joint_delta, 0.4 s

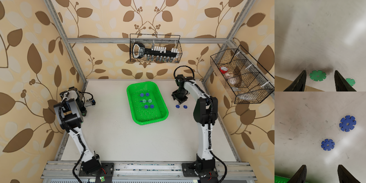R joints 7 133 118 -73 1 64, 458 -253 63, 3 -2 -100, -84 -54 -2, 54. L joints 26 127 97 -60 0 87, 380 490 18, 0 0 -100, -87 -49 0, 50. Camera -114 63 882, 64 0 -77, 0 -100 0

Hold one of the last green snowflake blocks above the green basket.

R481511458534487515501
